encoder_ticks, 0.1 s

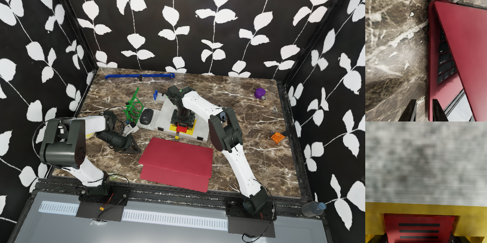R joints 41 141 122 -70 0 49, 363 7 25, 0 0 -100, -15 -99 0, 62. L joints 4 90 39 -48 43 14, 195 202 43, -8 -69 -72, -8 -71 70, 17. Camera -175 -28 909, 54 4 -84, 9 -100 2
2514,3653,3434,1248,2052,2605,62,2096,3075,2490,1499,2536,2212,17

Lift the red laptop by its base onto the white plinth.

2512,3647,3456,1216,2049,2605,62,2101,3044,2461,1532,2544,2192,16
